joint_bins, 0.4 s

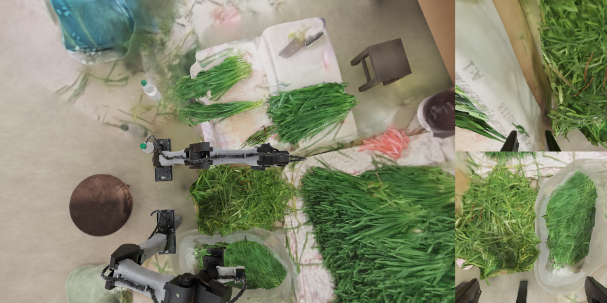R joints -14 78 98 -84 -6 -12, 278 -225 580, 45 -1 -89, -1 -100 0, 93. L joints -4 136 123 -77 0 12, 460 143 346, 0 -1 -100, -27 -96 0, 25. Camera 305 109 1439, 2 7 -100, 100 -7 1

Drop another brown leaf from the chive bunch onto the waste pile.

128 128 128 128 128 128 255 150 143 156 117 128 154 72
